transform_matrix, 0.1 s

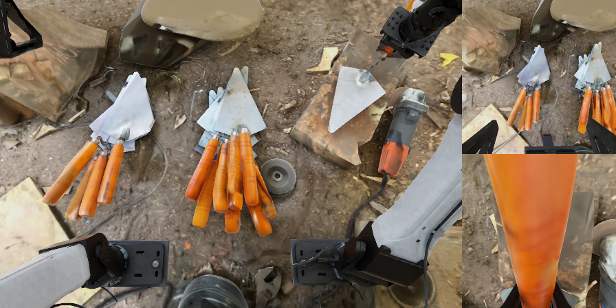R 473 -379 149, 25 0 -97, -54 -83 -14, 27. L 272 271 423, 44 -2 -90, 0 -100 2, 95. Camera 59 -4 667, 29 0 -96, -1 -100 0
right matrix: 0.802 -0.541 0.254 0.473 -0.559 -0.829 -0.002 -0.379 0.212 -0.140 -0.967 0.149; gripper: 0.027
left matrix: 0.896 0.000 0.444 0.272 0.010 -1.000 -0.020 0.271 0.444 0.023 -0.896 0.423; gripper: 0.095

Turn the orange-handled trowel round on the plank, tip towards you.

right matrix: 0.803 -0.538 0.256 0.473 -0.556 -0.831 -0.003 -0.378 0.215 -0.140 -0.967 0.149; gripper: 0.000
left matrix: 0.896 0.000 0.444 0.272 0.010 -1.000 -0.021 0.271 0.444 0.023 -0.896 0.423
